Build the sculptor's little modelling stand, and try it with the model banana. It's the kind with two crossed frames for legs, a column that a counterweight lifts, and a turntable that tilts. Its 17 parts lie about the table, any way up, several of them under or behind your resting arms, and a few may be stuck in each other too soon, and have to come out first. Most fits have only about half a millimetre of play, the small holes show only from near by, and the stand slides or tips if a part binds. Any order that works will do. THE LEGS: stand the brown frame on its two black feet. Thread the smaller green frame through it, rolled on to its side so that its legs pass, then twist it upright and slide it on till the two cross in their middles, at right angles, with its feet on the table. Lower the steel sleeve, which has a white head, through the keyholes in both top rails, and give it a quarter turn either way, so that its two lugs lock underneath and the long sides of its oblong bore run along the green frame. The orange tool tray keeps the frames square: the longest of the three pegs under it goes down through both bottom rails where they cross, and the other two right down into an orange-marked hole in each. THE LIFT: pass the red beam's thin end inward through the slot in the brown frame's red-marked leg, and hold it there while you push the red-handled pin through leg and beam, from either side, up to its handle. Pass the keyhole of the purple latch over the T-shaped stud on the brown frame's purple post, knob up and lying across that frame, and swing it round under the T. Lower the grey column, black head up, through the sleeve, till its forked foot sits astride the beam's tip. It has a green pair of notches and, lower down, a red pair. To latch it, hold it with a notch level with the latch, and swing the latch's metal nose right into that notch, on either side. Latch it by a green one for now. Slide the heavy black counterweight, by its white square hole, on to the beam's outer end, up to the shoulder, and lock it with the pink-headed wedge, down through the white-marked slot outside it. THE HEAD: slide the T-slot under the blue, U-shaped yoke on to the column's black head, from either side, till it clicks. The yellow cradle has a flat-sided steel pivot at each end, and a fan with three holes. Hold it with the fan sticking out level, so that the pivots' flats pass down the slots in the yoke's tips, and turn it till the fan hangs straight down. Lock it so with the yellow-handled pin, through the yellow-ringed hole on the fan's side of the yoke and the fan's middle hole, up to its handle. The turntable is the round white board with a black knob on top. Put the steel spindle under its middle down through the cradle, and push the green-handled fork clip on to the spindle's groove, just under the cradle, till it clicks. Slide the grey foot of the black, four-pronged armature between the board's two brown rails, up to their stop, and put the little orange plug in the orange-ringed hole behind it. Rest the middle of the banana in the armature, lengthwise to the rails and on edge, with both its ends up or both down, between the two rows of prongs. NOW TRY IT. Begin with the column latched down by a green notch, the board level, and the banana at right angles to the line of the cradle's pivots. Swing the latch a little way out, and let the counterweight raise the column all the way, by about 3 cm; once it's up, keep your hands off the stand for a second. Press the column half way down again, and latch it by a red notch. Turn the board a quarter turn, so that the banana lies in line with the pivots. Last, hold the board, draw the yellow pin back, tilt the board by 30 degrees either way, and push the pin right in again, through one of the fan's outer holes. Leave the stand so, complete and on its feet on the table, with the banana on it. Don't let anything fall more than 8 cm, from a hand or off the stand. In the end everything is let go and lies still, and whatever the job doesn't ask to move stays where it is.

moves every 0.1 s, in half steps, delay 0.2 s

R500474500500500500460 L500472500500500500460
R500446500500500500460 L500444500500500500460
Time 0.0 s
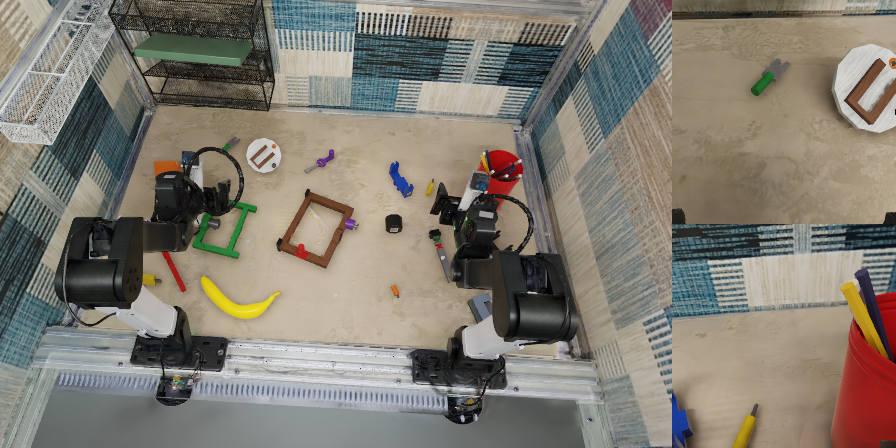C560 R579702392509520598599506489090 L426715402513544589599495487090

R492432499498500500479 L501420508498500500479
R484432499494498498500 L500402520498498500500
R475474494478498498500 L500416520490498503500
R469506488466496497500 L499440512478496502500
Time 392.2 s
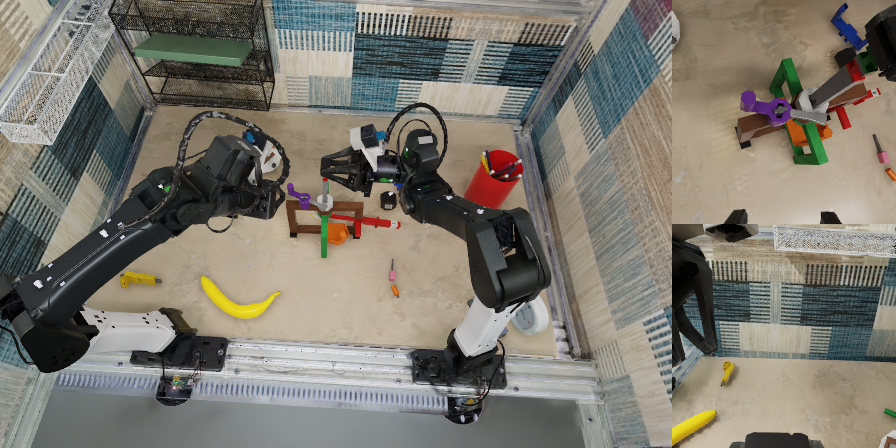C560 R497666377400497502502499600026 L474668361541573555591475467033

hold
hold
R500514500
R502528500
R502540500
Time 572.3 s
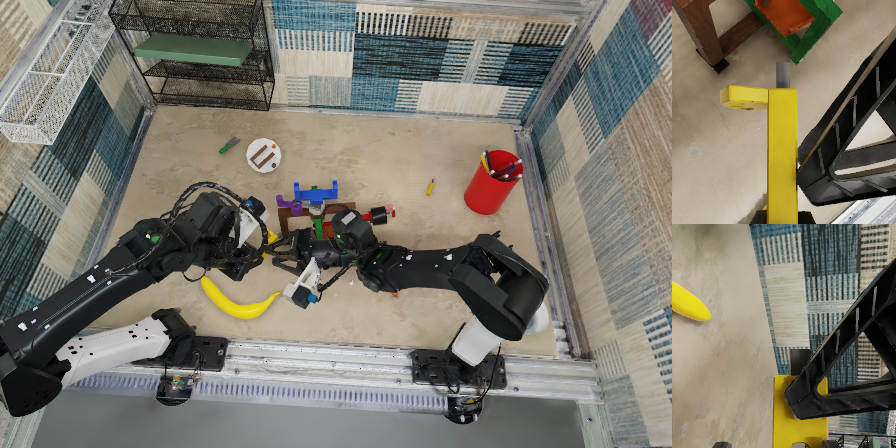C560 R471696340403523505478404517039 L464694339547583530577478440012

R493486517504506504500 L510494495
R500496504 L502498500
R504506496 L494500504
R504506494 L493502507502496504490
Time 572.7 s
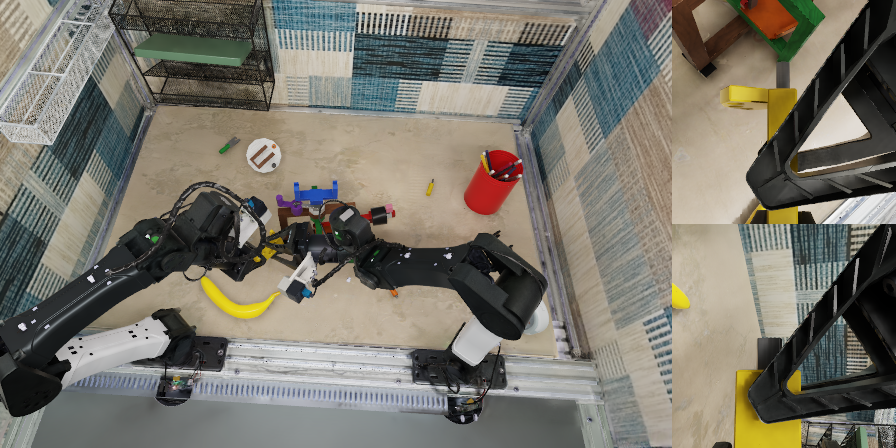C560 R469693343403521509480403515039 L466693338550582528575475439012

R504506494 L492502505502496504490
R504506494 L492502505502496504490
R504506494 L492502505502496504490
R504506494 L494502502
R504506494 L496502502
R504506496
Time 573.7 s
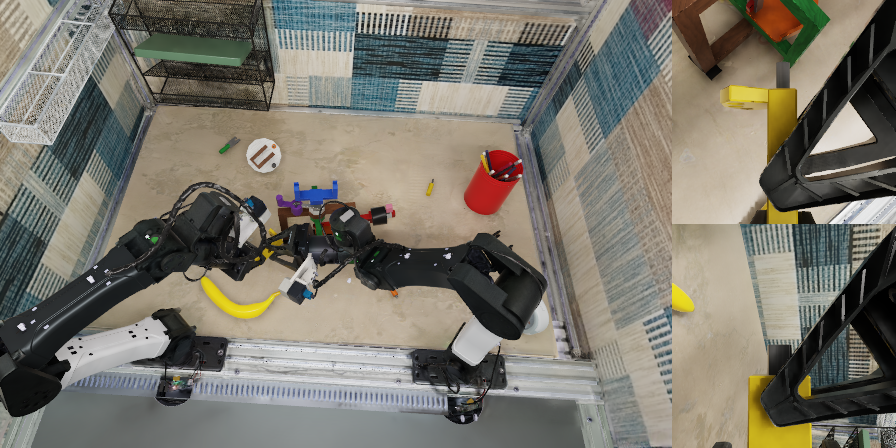C560 R469693343403521508480403515039 L466693338549582529575477439012

R500498502
R500498504504500500500
R500498504
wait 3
R500498502500500500460
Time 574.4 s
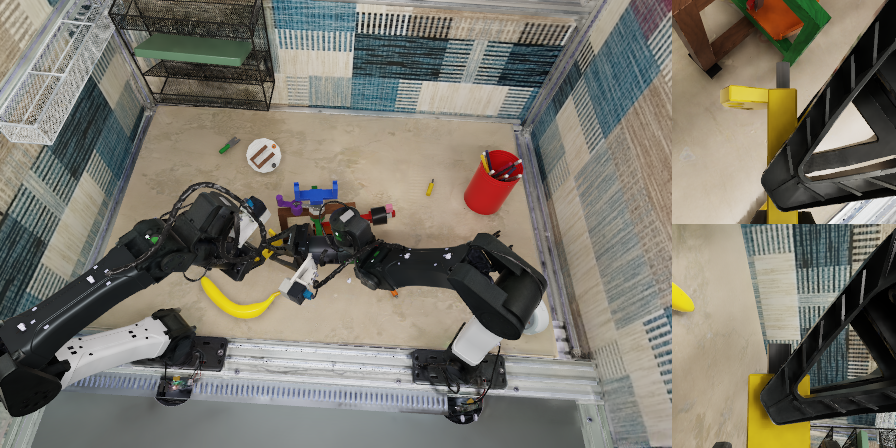C560 R469693342403521508480403514039 L466693338549582529576476439012

R500498502500500500460
R500498502500500500475
R500498502500500500475
R500498502500500500475
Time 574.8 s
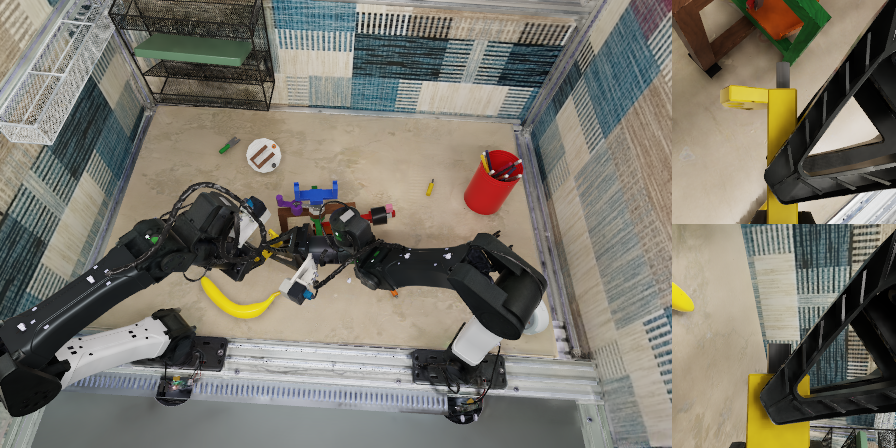C560 R469693342403521508480403514026 L466693338549582529576476439012

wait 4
L500500500500500500514
L500500500500500500513
L500498500500500500511
R498494500
R496492498 L500498498
R496492498
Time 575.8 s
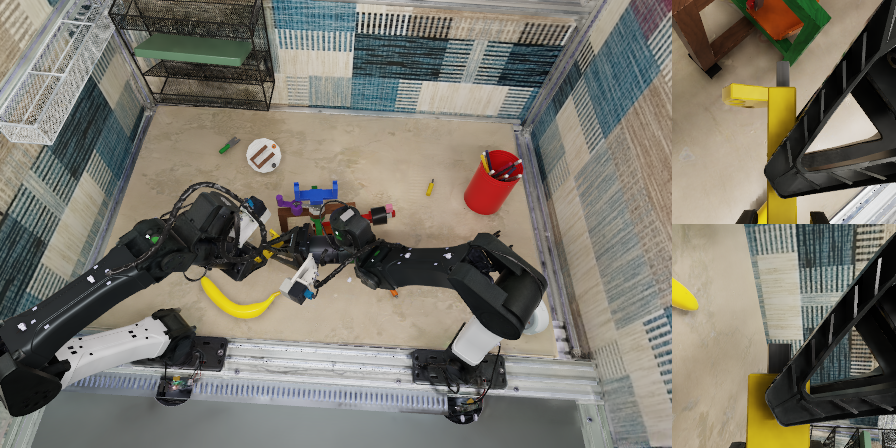C560 R470694343403523508479403515026 L466693338549582529576476439023

R496494500 L494490496
R498494500 L488482495
R498496500 L473460488
L460442479
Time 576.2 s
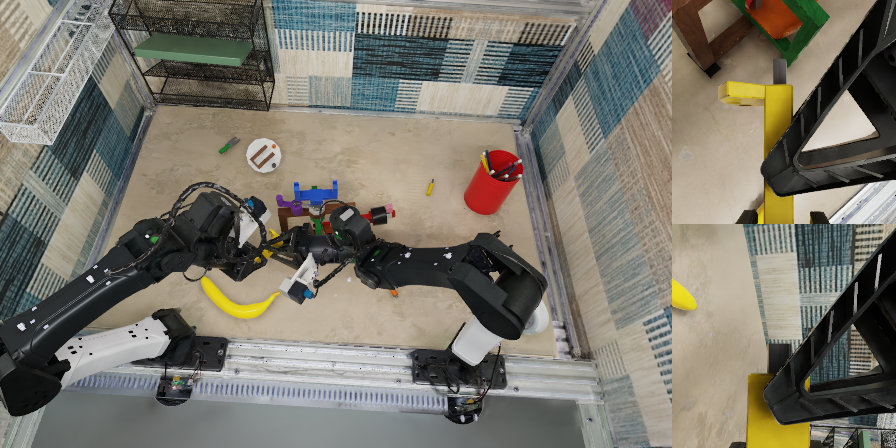C560 R469694343403522508479403515026 L466693338549582529576476439023

L466454481
L478480480
L489508483494504504500
L493512489494504504500
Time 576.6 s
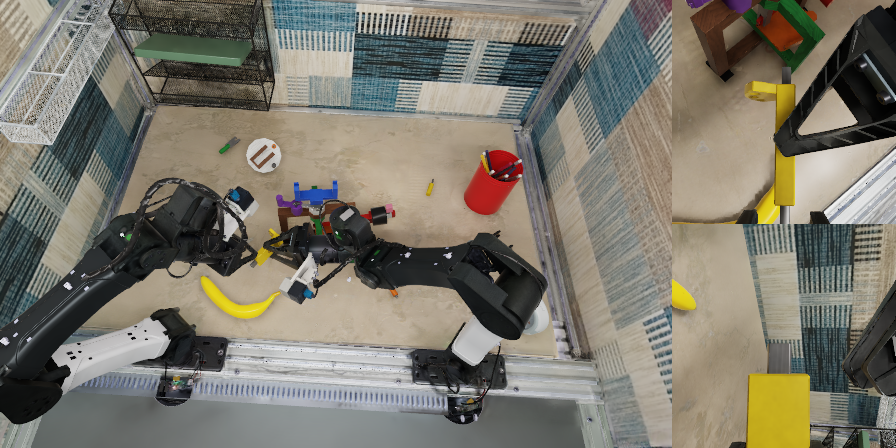C560 R469693343403522508479403514026 L462684337550580532576477440023

L495510492
L498508494
L500506496
L500506498
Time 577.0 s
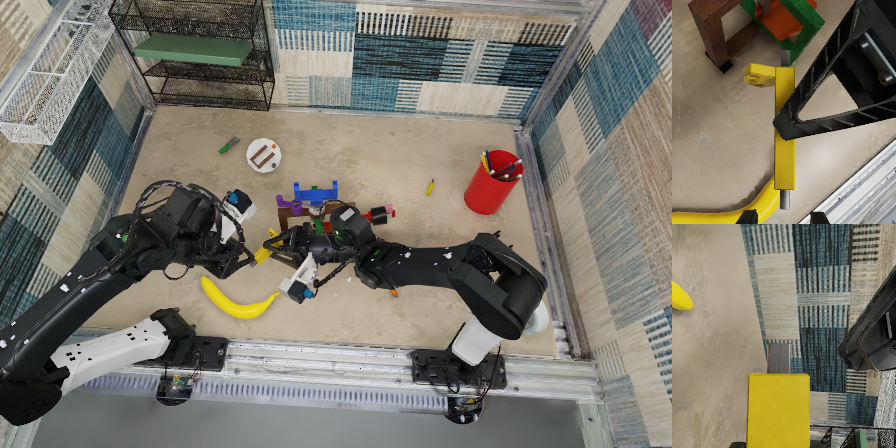C560 R469693343403521508480403514026 L461684336549582531576477439023

L500506498
L500506500
L500506500
L500504500
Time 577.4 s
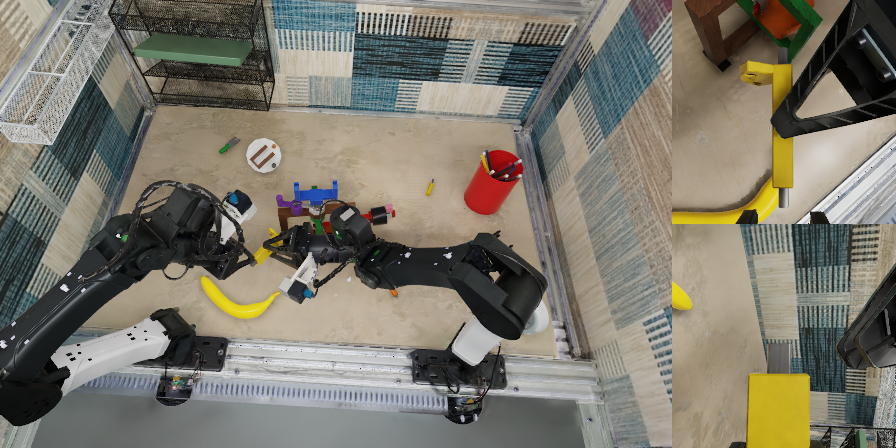C560 R469693343403521508480403514026 L461684336549582530575477439023

hold
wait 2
R529490508502508500490 L506490522508510495500
R556480518504518502490 L513478543515522491500
R553482514504516502490 L515476539515522489500
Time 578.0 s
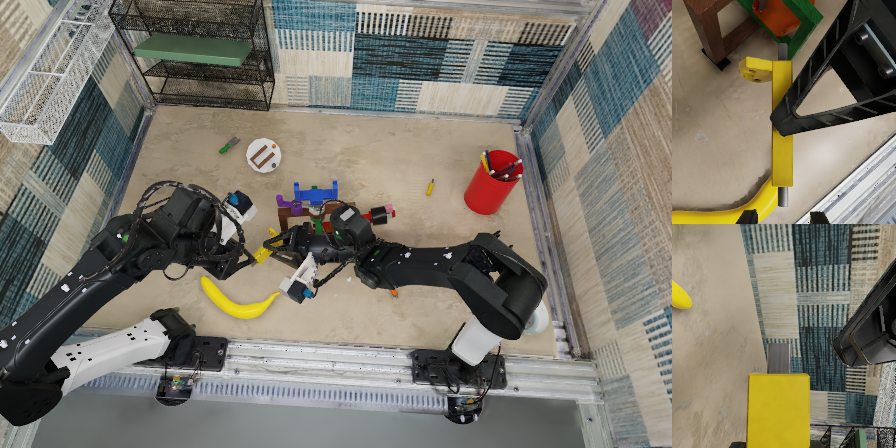C560 R469693343403521509480403514026 L461685336549582529575477438023

R564474519506522502490 L528466544521532486500
R568476521508528501490 L534452547527540482500
R559488515504524498490 L529450542525532482500
R560480521508530499490 L532444548528536480500
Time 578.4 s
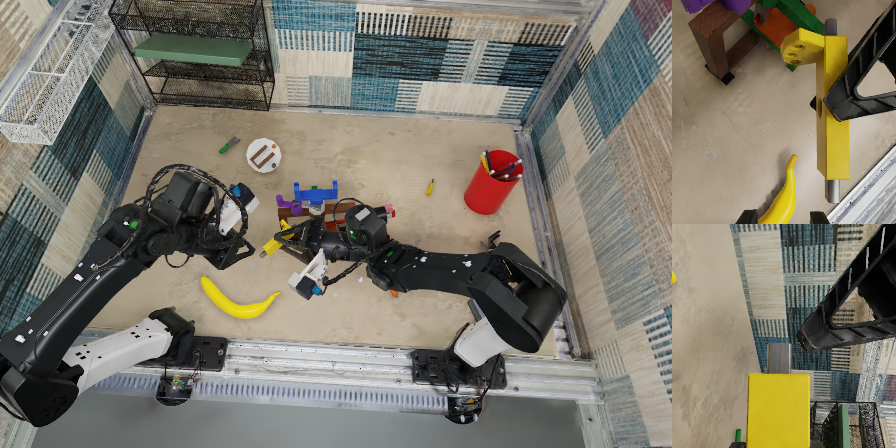C560 R476688346403518518484402512026 L461685342553581527570477432023

R563476529510538499490 L536444549530540478500
R571474536510546499490 L535440563532542477500
R572464542512550501490 L537438565534546475500
R564464547510550503490 L539434563536550475500
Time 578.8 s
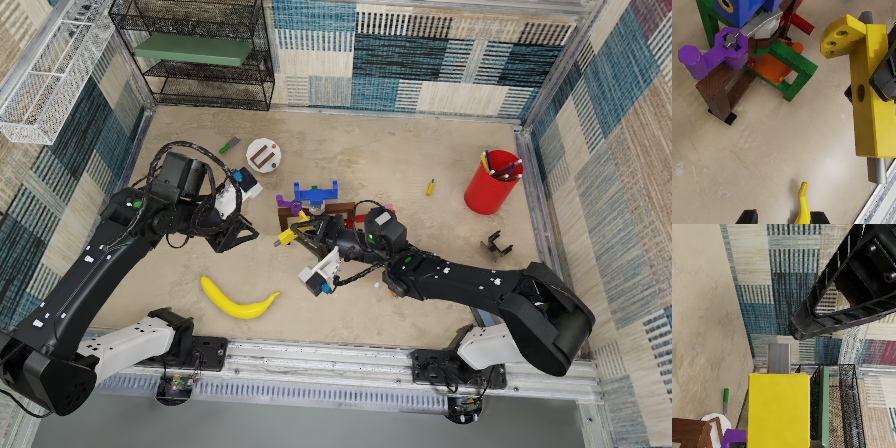C560 R485682349406514533488401508026 L463681350562574526559478422023

R560470549508552503490 L537434561538550473500
R553476556506552504490 L537434559538550473500
R549474560506554504490 L537436557536548473500
R533476564504550506490 L537436557536548473500
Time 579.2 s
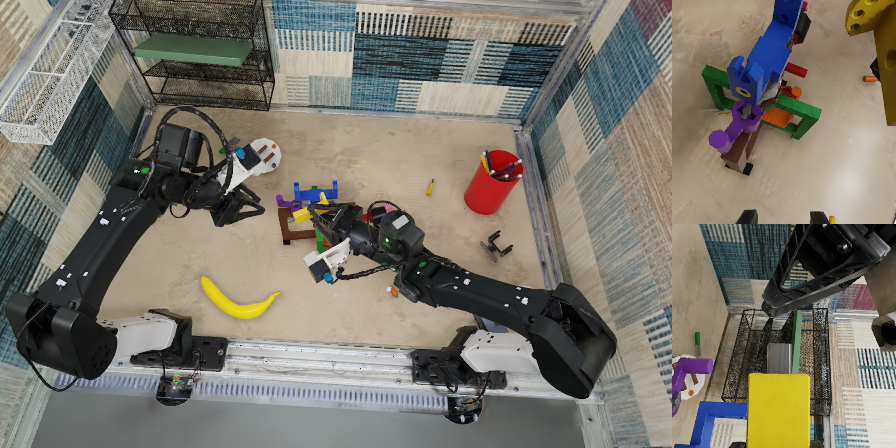C560 R493673355416506555494400503026 L467676361573565521540483410023

R519472565505544508490 L534438553534548475500
R510476547505530508490 L525450532526536480500
R505482538505522508490 L517464509517524485500
R501486532505516508490 L511476489507514489500
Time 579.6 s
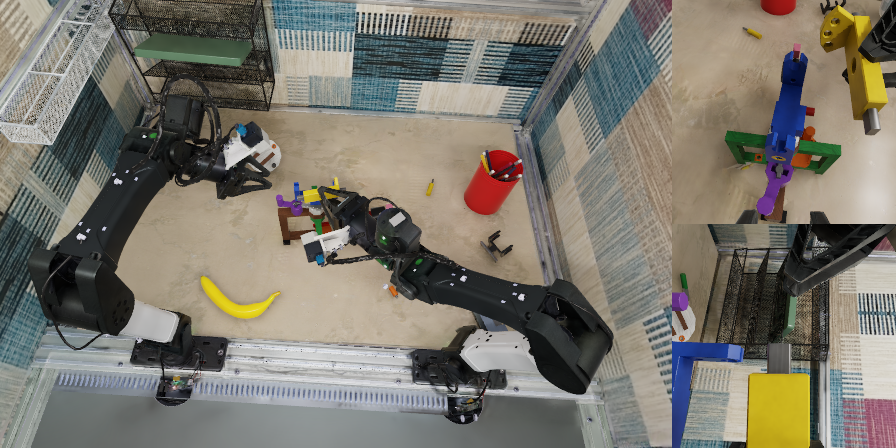C560 R497671365431505572495400502026 L471670373583555514520494402023

R495488533505512508490 L509478489503510492500
R493492533505510508490 L507480491502506494500
R494492529505508508490 L506480494502506494500
R496490526505506508490 L506484496502504496500
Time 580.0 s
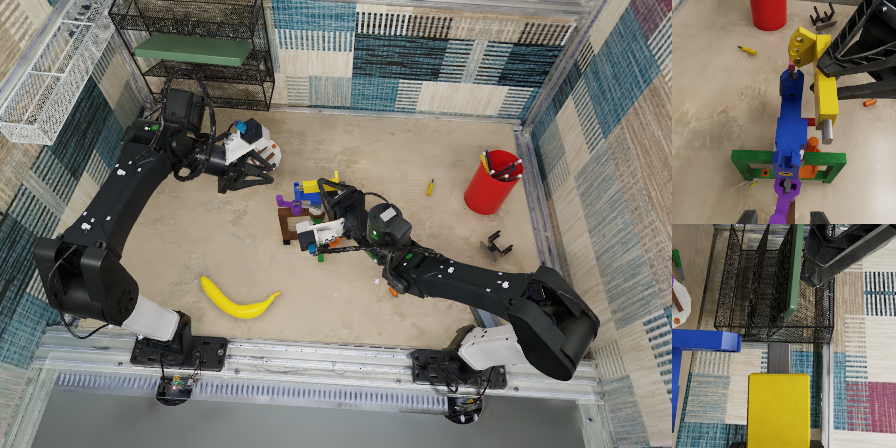C560 R496673370437505577495400503026 L472668373585551511514498401023

R496488522505506508490 L504490498
R501484516505506508490
R501488516504504506490
R501492516502504506490
